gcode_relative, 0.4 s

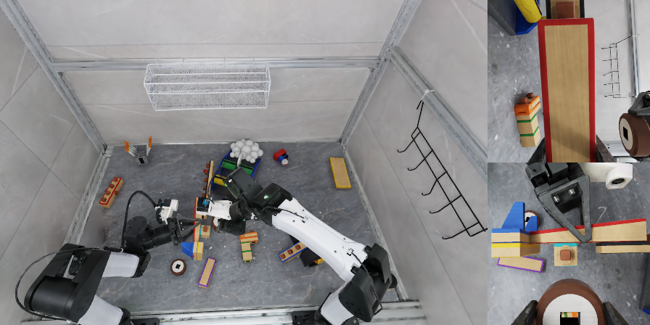R 252 12 211, 12 57 -82, 99 -11 7, 51. L 283 91 131, 35 -93 -9, -7 -12 99, 31. Camera -67 -30 912, 61 -4 -79, -5 -100 2

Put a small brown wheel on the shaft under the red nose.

T1 G91 G1 X1.3 Y1.6 Z-11.1 A0.1 B-0.1 C0.0 S10.0
T2 G91 G1 X-0.4 Y0.0 Z-0.3 A0.1 B0.2 C0.0 S0.0
